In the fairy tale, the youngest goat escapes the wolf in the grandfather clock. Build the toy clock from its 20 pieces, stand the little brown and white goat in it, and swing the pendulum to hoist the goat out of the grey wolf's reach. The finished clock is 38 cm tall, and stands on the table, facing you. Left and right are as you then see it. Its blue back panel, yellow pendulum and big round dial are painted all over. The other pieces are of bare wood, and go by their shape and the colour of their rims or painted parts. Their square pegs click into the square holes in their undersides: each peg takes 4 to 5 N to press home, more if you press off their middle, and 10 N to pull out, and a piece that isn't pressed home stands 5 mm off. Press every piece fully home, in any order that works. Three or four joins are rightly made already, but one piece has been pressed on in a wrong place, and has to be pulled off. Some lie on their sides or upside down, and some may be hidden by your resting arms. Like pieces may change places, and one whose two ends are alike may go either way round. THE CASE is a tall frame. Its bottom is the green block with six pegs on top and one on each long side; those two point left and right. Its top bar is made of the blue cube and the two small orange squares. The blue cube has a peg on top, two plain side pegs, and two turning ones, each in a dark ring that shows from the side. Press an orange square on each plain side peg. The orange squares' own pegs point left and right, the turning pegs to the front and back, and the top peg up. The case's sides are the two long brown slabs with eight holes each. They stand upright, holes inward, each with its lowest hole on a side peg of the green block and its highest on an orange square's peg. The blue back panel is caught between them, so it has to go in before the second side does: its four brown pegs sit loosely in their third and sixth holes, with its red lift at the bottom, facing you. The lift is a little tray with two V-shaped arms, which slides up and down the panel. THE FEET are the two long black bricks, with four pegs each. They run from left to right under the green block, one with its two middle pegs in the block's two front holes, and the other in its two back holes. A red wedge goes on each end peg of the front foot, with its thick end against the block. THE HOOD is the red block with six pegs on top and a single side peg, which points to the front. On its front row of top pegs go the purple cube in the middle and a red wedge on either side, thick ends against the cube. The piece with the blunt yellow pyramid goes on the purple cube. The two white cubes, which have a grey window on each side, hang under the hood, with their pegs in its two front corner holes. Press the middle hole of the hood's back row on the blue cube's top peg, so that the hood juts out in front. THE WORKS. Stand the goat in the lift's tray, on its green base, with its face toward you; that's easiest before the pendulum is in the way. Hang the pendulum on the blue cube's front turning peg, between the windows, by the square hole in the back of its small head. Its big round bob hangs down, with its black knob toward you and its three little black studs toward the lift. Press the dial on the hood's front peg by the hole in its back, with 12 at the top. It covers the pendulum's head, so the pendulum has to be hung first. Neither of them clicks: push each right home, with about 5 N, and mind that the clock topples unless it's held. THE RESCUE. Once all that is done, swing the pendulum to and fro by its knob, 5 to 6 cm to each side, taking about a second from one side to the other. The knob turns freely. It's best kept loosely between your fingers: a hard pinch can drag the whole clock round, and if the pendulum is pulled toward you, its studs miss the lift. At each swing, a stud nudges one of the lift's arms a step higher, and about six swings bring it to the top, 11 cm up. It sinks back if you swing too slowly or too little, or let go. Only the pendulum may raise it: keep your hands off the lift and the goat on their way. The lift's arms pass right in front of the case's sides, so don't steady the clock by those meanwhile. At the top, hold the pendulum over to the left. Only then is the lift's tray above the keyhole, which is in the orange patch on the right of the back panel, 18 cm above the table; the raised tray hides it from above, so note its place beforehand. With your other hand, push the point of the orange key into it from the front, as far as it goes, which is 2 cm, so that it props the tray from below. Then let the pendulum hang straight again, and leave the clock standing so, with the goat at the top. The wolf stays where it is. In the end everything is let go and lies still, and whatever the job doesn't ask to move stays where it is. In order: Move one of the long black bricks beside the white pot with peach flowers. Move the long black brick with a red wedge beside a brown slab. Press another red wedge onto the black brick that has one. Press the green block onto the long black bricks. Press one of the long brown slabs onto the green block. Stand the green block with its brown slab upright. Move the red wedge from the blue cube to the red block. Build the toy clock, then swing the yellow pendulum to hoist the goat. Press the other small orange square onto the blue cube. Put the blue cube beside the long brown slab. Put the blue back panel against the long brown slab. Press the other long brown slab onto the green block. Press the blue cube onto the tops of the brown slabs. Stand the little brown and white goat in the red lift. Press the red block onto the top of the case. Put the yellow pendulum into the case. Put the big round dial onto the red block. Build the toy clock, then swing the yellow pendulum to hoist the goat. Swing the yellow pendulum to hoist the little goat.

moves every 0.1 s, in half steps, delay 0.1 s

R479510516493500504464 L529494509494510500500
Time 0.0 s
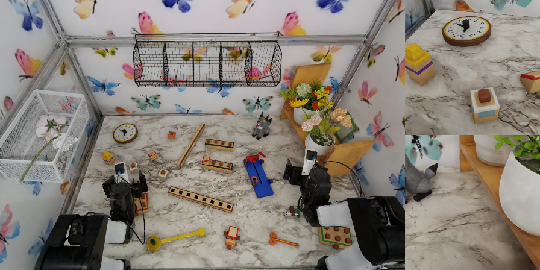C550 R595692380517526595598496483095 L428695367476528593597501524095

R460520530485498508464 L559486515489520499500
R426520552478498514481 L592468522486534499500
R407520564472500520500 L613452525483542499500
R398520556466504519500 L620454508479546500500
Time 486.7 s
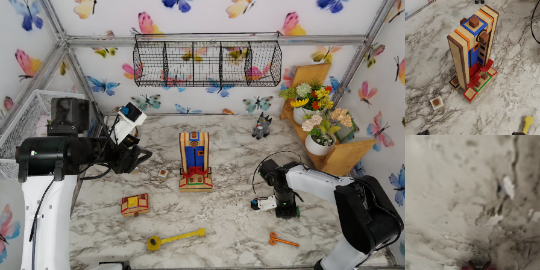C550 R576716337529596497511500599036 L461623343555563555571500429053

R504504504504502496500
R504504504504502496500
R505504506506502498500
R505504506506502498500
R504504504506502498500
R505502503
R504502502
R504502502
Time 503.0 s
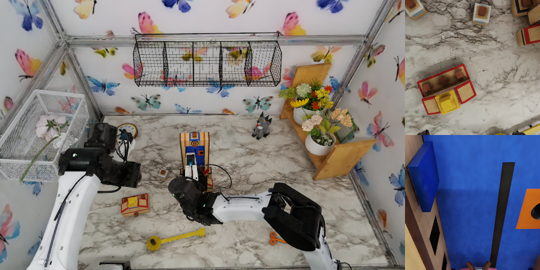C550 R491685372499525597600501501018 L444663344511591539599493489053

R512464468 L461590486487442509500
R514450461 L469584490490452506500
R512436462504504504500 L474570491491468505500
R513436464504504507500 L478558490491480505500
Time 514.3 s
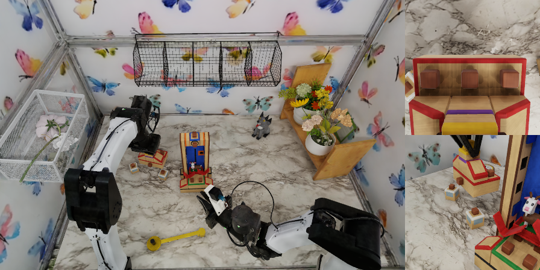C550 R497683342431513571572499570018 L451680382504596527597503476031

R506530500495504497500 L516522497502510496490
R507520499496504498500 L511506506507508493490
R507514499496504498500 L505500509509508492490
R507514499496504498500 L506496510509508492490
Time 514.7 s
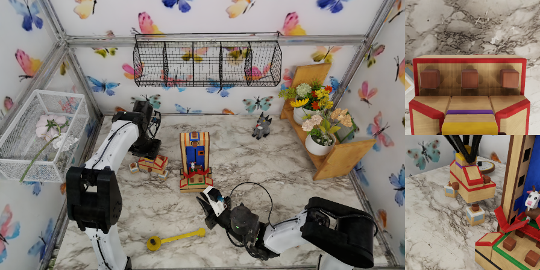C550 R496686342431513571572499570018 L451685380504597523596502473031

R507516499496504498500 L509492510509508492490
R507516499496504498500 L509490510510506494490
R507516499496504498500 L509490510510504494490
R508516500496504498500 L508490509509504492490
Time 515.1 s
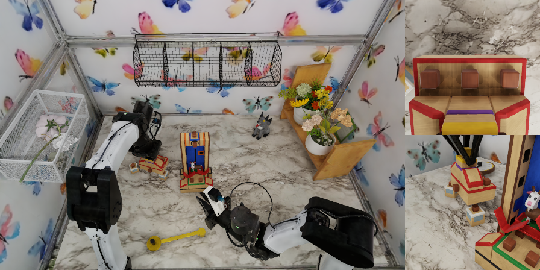C550 R496685342431513571572499570018 L451685380504597523596502471031

R507516499496504498500 L508490509507504493490
R507516499496504498500 L509490508507504493490
R507516499 L508488509507504493490
R507516499 L508490509507504493490
R507516499 L509490508507504493490
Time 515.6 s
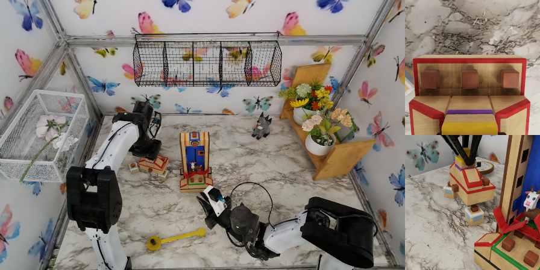C550 R496685342431513572572499569018 L451685380505597523596502471031

R506516498 L509490508507504493490
R506516498 L509490508507504493490
R504514499 L509490508507504493490
R504510499 L509490508507504493490
R504510499 L507490507507504493490
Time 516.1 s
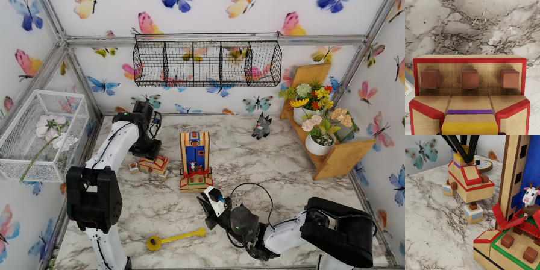C550 R497686342432514572573500569018 L451685380505597523596502471031

R504510499 L505490506507504496490
R503508497 L503492503506502498490
R501508499 L500492503
R501508499 L500494503
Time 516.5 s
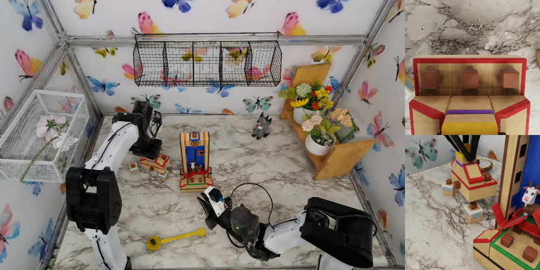C550 R497686342432514572573500569018 L452685381507597525595501470031

R501508499 L500494503
R501508499 L500494503
R501508499 L500494503
R501508499 L499494501
R503506500 L499494501
R503506500 L500496500
R501506499
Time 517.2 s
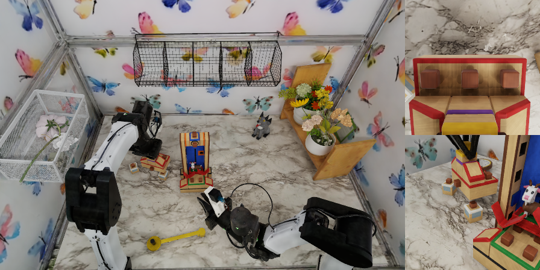C550 R497687342432514572573500568018 L452684381507596526595501469031

R501506499
R503506500
R503504500
R503504500
R501504499
R501504499
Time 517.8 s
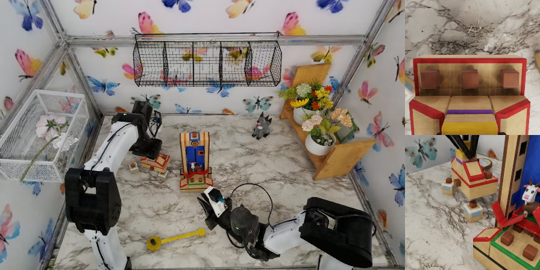C550 R497687342432514572573500568018 L452684381508596526595501469031

R503504500
R501504499
R503504500
R503504500 L499504501
R503504500 L499508501
R501504499 L499512501
R503504500 L500512500
L499512501500500497490
L500510503
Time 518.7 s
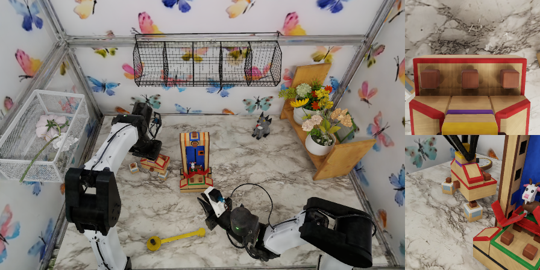C550 R497687342432515572573500568018 L452686381508596526595501470031

L500510503
L501510504
L503506503
L503502503
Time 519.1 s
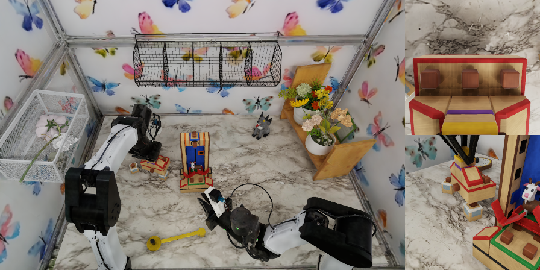C550 R497687342432515572573500568018 L452688381508596526595500470031

hold
hold
hold
hold
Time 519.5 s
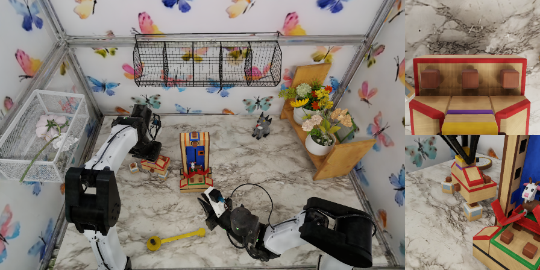C550 R497687342432515572573500568018 L452688381509596526595500470031

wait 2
L504502499
L504504499
L503504500
L503504500
L503504500
L503506500
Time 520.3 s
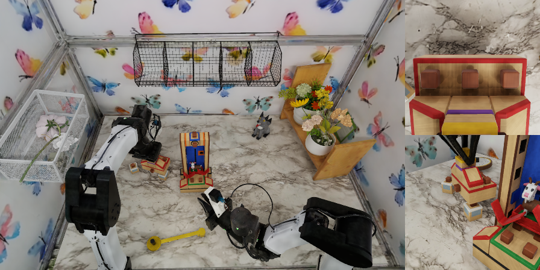C550 R497687342432515572573500568018 L452688381509596526595500470031

L504504499
L503504500
L503504500
L503506500
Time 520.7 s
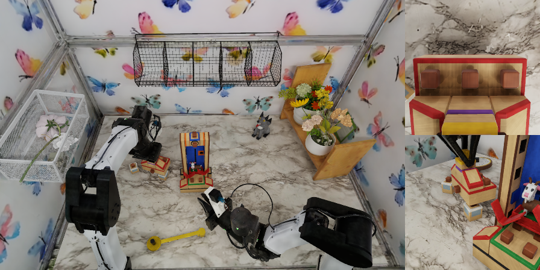C550 R497687342432515572573500568018 L452689381509596526595500470031

L503508500
L503506500
L503506500
L503504500
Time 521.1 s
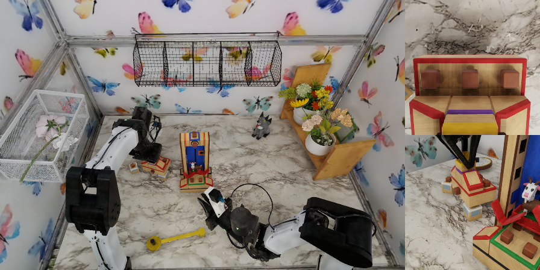C550 R497687342432515572573500568018 L452690381509596526595500470031

L503502500
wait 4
L498518494497500503490
L491534487491500505490
L487546479485500508490
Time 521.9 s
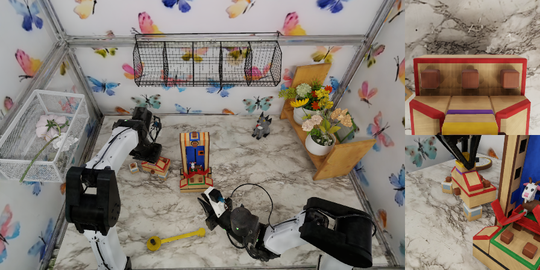C550 R497687342432515572573500568018 L452690381509596527595500470031

L485558471480500510490
L482566462474500513490
L480576454467500514490
L480572454469500514490
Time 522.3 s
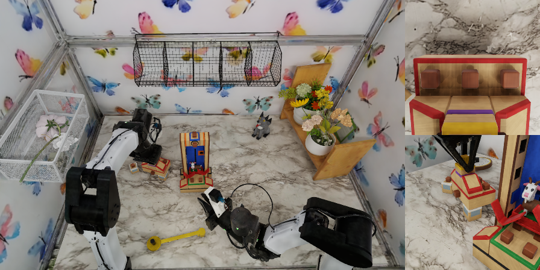C550 R497687342432515572573500568018 L452691381509596527595500470031

L480572456469500514490
L481570458469500514490
L481570458469500514490
L488550471478500509490
L492530485487500503490
L497514497493500501490
L503498503499500499490
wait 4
R477502507 L499494493
R455504513497502497500 L498486483496500501490
R421504522 L493472480494500502490
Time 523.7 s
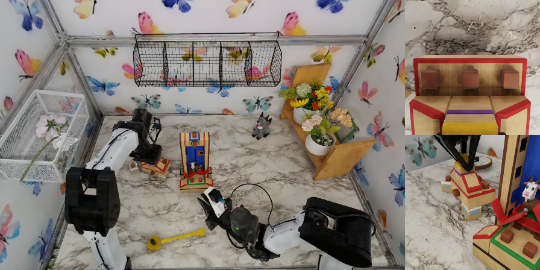C550 R496688342433516572573500568018 L452691380509596526595500470031

R398502527499502496500 L487456479494498502490
R391504528 L473450494498488504490
R394506528 L460454506502478506490
R406502524499502499500 L447468512502462506490
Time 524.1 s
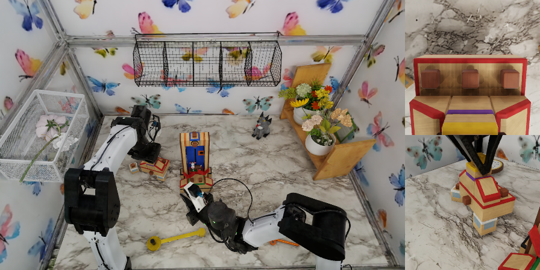C550 R480688347432516572573500569018 L451687379508597524596499471031

R419496521 L441482515500450506490
R441494515501502501500 L442490516498444504490
R453492510503502503500 L442496519496440504490
R471496504 L444504521496438504490
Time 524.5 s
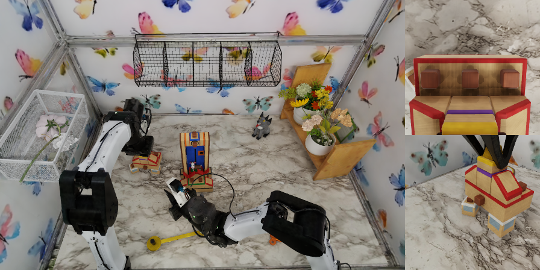C550 R468687350432516571572500569018 L444681382502596527600500491031

R483496502 L442508519496436504490
R493496501 L444502536501436501490
R496496501 L447494555510436499490
R496496501 L455510548510444499490
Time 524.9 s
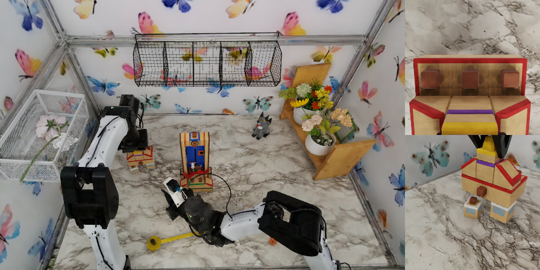C550 R466688350432516571572500569018 L438680386495596527598500518031

R496496501 L461534529506454498490
R496496501 L470550503497468500490
R496496501 L478562487491480502490
R496496501 L481552488490486504490
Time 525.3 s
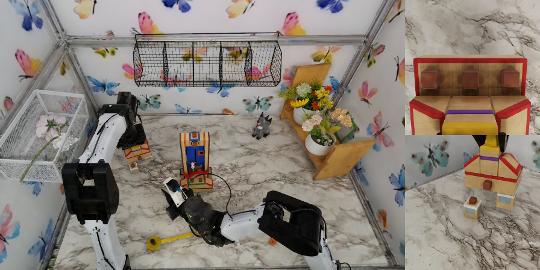C550 R466688350432516572573500569018 L435682390493595529593496536031

R494494500 L483534493494490505490
R496492501 L493504507497492505490
R496490501 L502488511497492505490
R497492500 L501490510497494505490
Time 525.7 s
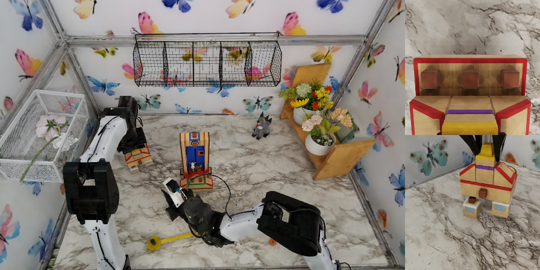C550 R466688350432516572573500568018 L435684389492596527592497539031

R497492500 L494498505498494507490
R497492500 L495512494495496507490
R497492500 L495516494494496505490
R497492500 L496516496494496505490
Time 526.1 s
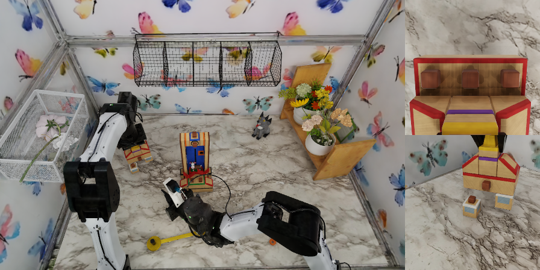C550 R466688350433516572573500568018 L434682390492596528592496540031

R497492500 L496516496494496505490
R497492500 L495514497495496507490
R499494501 L496514498495496507490
R499496501 L496514498497496505490
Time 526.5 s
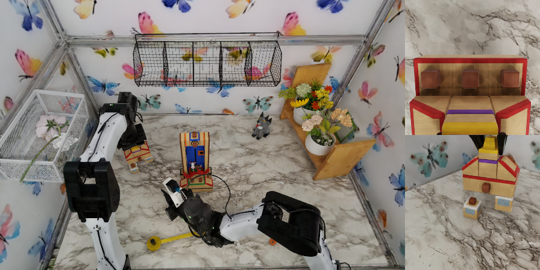C550 R466688350432515572573500568018 L434682390492596527591496540031

L496514498497496505490
L494514500497496505490
L494514500497498505490
L494514500495498507490
L494514500497498505490
L493516495495498507490
L492520494495498507490
L490534495495498507490
L490546495495498507490
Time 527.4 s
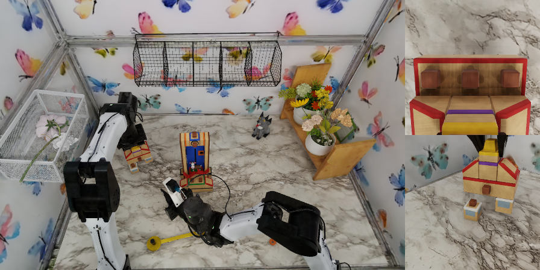C550 R466687350432515572573500568018 L435682390492596527591497541031

L490540498497498505490
L490530501500498506490
L490524506501498507490
L490524504501498507490
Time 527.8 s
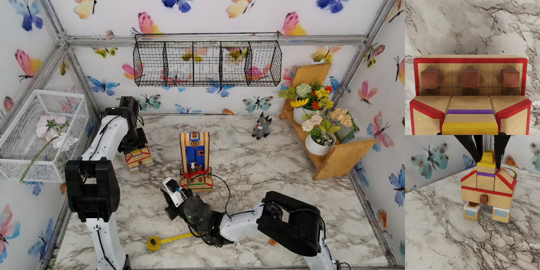C550 R466687350432515572573500568018 L435687389492596525591497541031

L490524501500498506490
L489524499500498506490
L489524499498498507490
L492520500500498506490
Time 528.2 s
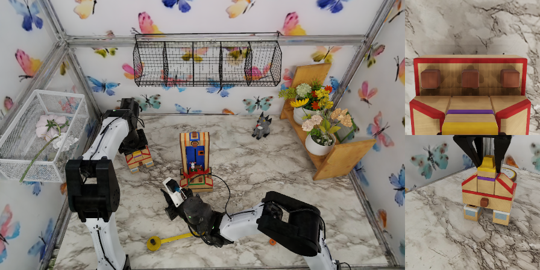C550 R466687350432515572573500568018 L434688389492596526591497541031

L492518497498498507490
L496504498497498505490
L500488503498498507490
L500488503498498507490
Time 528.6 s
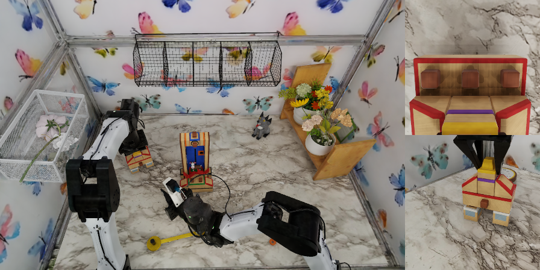C550 R466687350432515572573500568018 L434689389491596526591497541031

L498494504500498506490
L496508498497498505490
L495512497494496505490
L495512497495496507490
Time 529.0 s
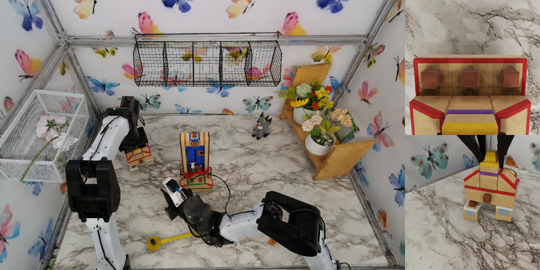C550 R466687350432515572573500568018 L435686390491596527592497540031

L495510497497496505490
L494510500497496505490
L494510500497496505490
L494510500497498505490
L496510501497498505490
L496510501497498505490
L496510501497498505490
L494510502497498505490
L494512502497498505490
L496512501497498505490
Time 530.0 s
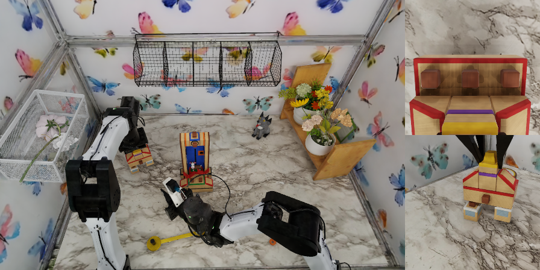C550 R466687350432515572573500568018 L435687390491596526591497540031

L496512501498498504490
L496514501498498504490
L496514501498498504490
L496514501498498504490
L496514501498498504490
L496514501498498504490
L497514500
L499514499
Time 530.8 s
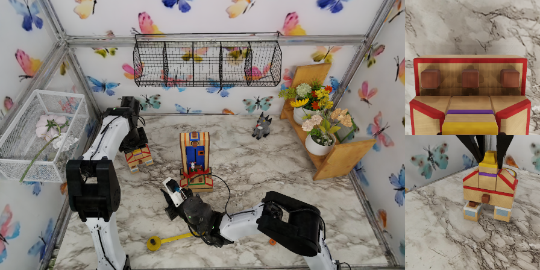C550 R466687350432515572573500568018 L435687390490596526591498541031

L500512497
L500508497
L499508499
L500508497
L499506499
L500506497
L500506497
L499506499
L500506497
L499506499
L497506497
L500506497
L499506496
L499506496
L498506494
L499506493
L498506494
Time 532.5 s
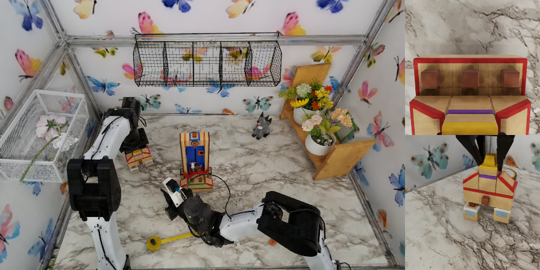C550 R466687350432515572573500568018 L435688390489596526591499541031

L499504496
L499502496
hold
L499502496
L499502496
L499500496
hold
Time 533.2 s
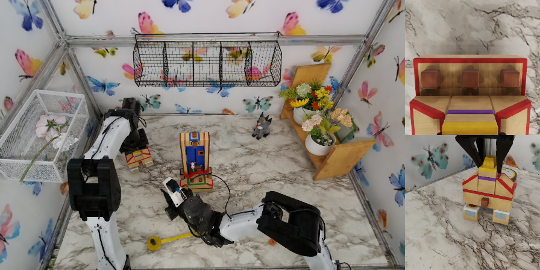C550 R466687350432515572573500568018 L435689390489596525591499541031

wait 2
L499500499
hold
L499502499
L499504499
L499504499
L499506499
L499506499
